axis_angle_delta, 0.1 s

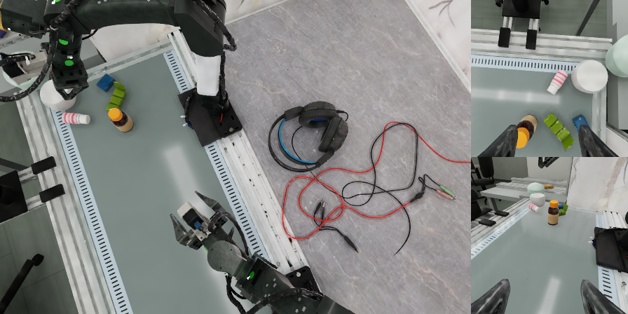R -188 48 133, -32 91 -24, 94 34 2, 77. L -343 425 209, -52 -5 -85, -8 100 -1, 61. Camera -106 -60 876, 10 23 -97, 91 -41 0

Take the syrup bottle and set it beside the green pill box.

right position: 0.0 0.0 0.2; rotation: 0.67 0.74 -0.07 0.7; gripper: 7.6
left position: 0.0 0.0 0.0; rotation: 0.10 -0.85 0.52 0.1; gripper: 6.2
